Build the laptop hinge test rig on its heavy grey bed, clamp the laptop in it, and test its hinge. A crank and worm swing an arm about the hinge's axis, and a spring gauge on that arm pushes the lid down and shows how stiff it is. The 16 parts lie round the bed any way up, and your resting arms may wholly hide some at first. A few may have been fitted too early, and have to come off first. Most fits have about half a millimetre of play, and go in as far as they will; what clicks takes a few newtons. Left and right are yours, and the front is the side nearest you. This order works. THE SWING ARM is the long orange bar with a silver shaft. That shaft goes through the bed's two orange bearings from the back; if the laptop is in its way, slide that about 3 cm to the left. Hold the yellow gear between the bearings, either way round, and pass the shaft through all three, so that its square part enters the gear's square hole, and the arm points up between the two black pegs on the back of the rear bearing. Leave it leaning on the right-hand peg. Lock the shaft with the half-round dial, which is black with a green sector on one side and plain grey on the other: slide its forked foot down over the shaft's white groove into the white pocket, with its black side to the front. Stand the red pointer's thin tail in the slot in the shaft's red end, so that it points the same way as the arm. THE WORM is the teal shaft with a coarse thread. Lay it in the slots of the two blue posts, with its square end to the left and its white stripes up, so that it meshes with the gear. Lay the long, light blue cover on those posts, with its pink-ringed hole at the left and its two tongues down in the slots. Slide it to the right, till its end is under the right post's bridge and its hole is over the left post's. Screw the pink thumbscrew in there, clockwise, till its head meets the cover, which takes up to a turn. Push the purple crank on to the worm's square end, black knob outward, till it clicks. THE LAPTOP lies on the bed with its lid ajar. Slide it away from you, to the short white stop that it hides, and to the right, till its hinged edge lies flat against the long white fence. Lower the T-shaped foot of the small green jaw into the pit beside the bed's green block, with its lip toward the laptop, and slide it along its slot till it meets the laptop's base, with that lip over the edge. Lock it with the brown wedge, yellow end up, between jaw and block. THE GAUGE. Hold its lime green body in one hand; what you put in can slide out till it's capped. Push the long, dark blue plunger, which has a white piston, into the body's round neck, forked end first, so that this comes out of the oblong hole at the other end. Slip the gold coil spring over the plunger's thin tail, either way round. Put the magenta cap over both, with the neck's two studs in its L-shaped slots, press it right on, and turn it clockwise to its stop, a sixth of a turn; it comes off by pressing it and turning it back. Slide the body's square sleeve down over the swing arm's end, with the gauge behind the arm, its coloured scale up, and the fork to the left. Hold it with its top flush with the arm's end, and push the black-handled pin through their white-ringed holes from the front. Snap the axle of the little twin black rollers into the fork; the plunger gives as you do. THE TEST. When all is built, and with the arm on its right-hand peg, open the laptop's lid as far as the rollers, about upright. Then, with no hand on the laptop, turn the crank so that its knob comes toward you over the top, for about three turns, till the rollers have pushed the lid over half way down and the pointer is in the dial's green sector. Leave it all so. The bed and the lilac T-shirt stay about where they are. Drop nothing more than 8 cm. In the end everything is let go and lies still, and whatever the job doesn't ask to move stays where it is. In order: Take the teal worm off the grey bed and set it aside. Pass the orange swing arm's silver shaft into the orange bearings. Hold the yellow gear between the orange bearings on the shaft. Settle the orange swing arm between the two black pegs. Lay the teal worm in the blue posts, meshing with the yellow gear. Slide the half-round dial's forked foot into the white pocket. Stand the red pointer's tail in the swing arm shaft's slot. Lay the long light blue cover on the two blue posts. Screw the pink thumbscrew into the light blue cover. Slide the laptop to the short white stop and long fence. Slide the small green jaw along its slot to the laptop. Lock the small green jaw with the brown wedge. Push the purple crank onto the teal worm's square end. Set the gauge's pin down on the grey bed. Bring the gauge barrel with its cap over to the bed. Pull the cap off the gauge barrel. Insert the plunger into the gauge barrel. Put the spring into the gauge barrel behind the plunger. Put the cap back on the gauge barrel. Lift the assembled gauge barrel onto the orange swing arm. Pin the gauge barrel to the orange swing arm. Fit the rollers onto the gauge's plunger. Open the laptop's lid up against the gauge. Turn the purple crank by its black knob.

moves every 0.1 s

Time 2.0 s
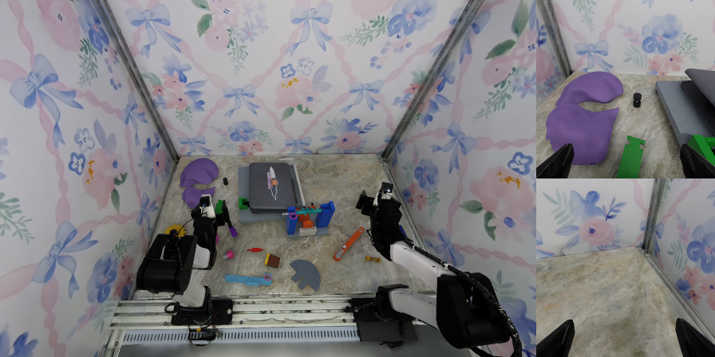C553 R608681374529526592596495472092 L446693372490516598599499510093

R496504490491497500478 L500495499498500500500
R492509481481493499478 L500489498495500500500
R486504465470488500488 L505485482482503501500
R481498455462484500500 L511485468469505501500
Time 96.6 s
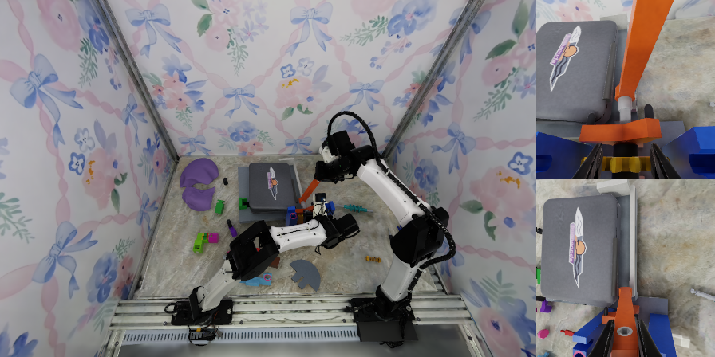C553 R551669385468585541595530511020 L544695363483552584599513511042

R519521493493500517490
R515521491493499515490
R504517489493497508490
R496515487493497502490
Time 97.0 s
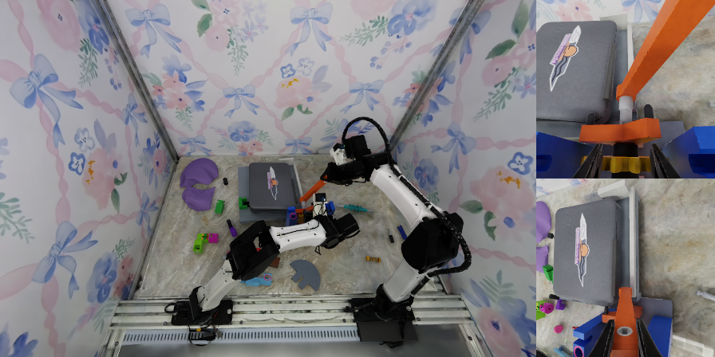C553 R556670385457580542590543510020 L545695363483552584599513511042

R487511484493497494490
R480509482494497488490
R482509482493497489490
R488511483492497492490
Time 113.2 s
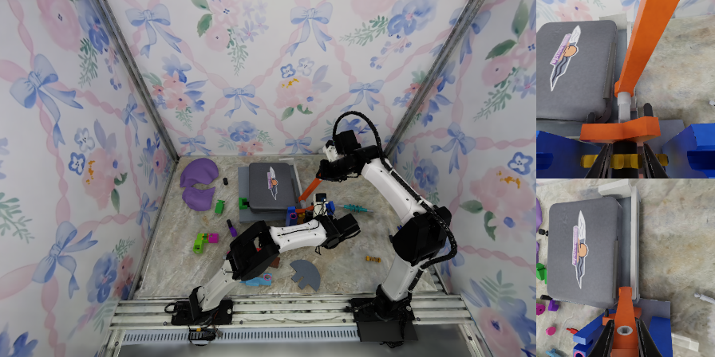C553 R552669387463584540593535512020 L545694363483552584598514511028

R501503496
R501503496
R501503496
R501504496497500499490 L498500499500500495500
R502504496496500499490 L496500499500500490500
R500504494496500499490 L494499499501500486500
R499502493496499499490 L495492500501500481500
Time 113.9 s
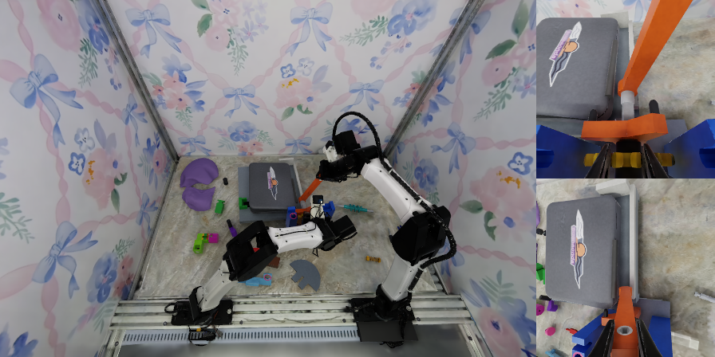C553 R552670387464585539593535511020 L542696362486551585599509512028

R499501491497499499490 L497493500500500480500
R501502491497499499490 L500495500500501480500
R502502489497499499490 L504495500500501483500
R502502488497499499490 L506495500499501487500
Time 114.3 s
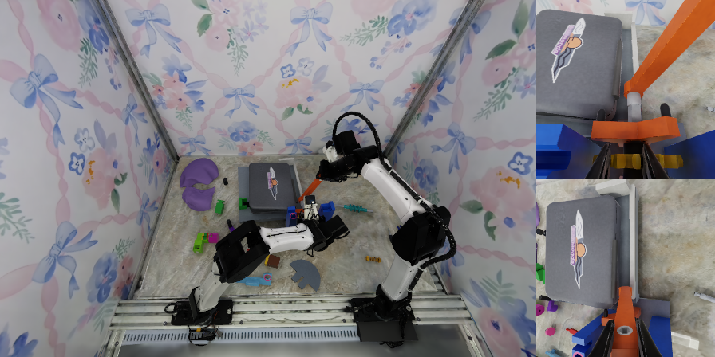C553 R552670387464585539593535511020 L540696362491551585599498512028

R502502487497499499490 L508495500499501490500
R502502485497499499490 L506495499499501492500
R502502484496499499490 L505495499499501493500
R502502483496499499490 L505495499498501493500
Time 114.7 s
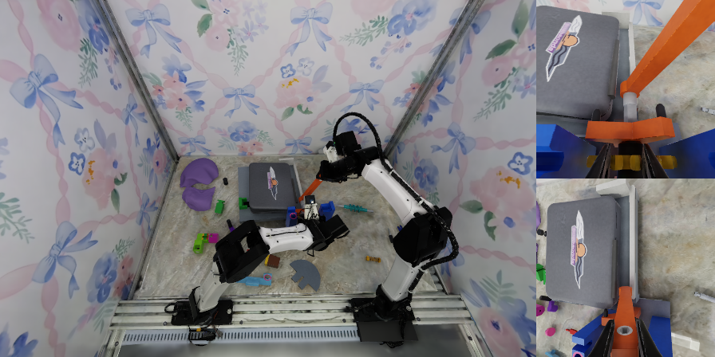C553 R552670387464584540593535511020 L541696362493552585599495511028

R502503482496499499490 L504495499499501494500
R502503480496499499490 L502494500499500495500
R502503479495499499490 L501496500
R501503478495498499490
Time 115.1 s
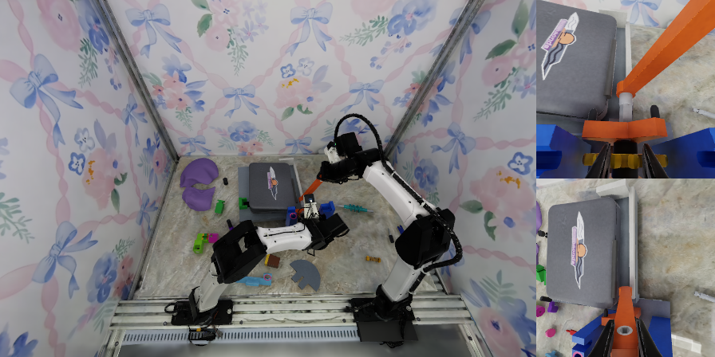C553 R552670386463583542593535511020 L542694362496553585599490511028

R501503477494498498490
R501503475494498498490
R501504476494498498490
R501504476494498498490
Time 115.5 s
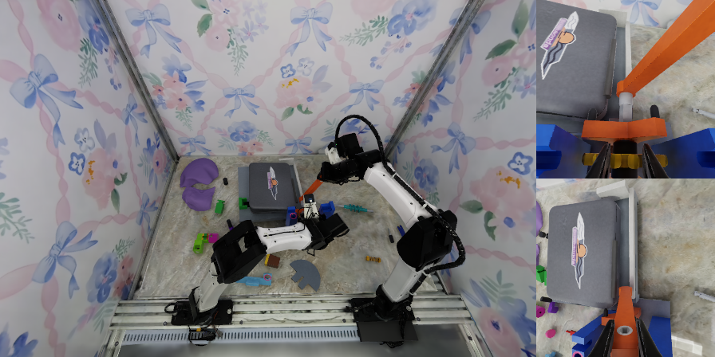C553 R553670386463583543593536511020 L542694362496553585599489511028

R501504477493498498490
R500504478493497498490
R500504478493497498490
R500504478493497498490
R501504478493497498490
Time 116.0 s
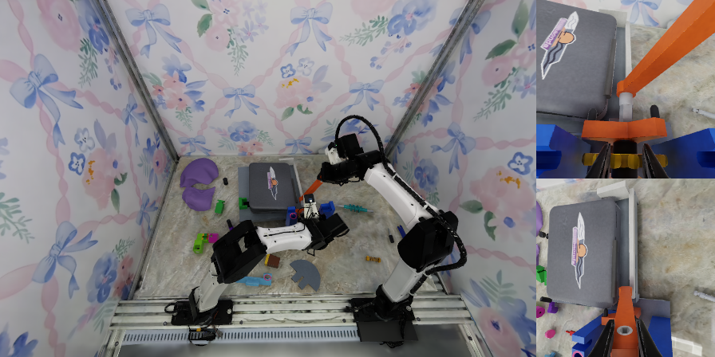C553 R553669385464583543593535511020 L542694362496553585599489511028

R501504480493498498490
R501505482493498499490
R500500500500500500490
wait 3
R499503503495499499490
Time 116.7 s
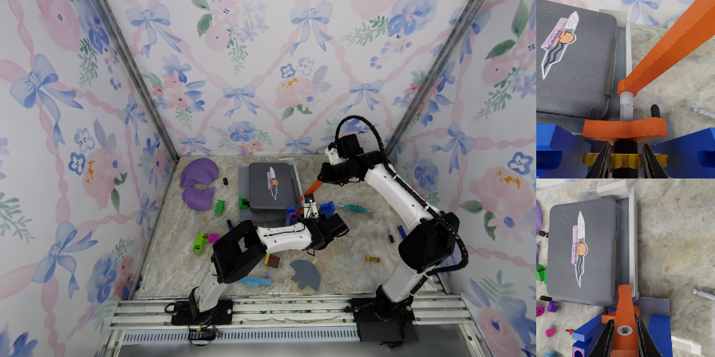C553 R553669384464583543593535511020 L542694362496553585599490511028

R498507506490498499490
R497508500488497499490
R497510494489497499490
R498511487490497500490
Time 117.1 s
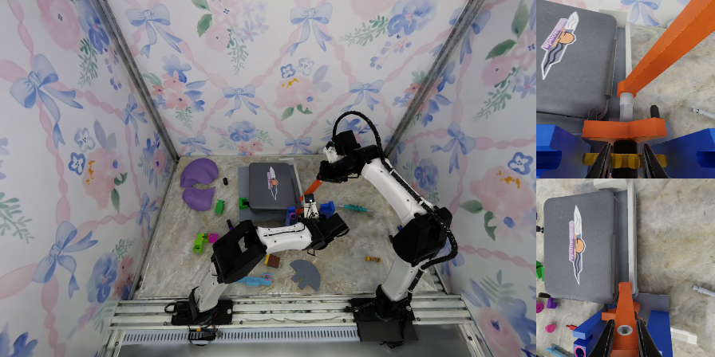C553 R552669385466586538594533510020 L542694362496553585599489511028

R498512483490497500490
R498513483490497500490
R498513482490497500490
R499513481490497500490
R499513480490497500490
R499513480490497500490
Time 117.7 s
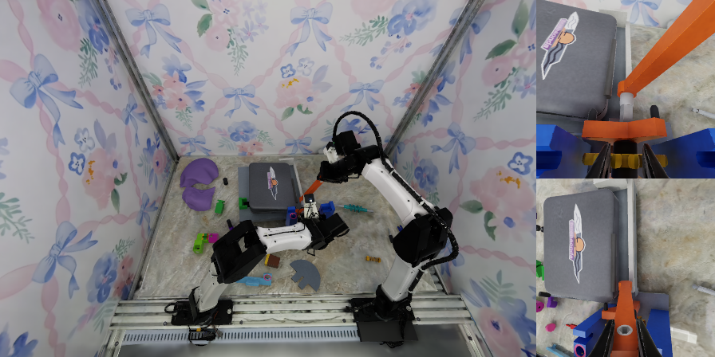C553 R552669384465586538594533510020 L542694362496553585599489511028

R498513481490497500490
R498513482490497500490
R498513482490497500490
R498513482490497500490
R498513482490497500490
R498513482490497500490
R498513482490497500490
R499512487490498500490
R500510492490498500490
R500509496491497500490
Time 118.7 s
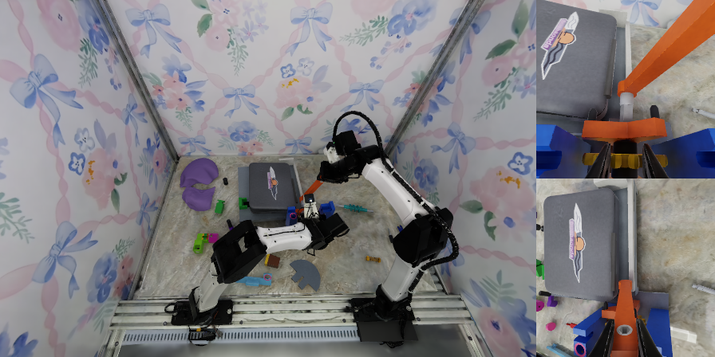C553 R552669384465586537594533510020 L542694362496553585599489511028

R500507500491497500490
R500508500492498501490
R501507503493498501490
R501505506495499501490
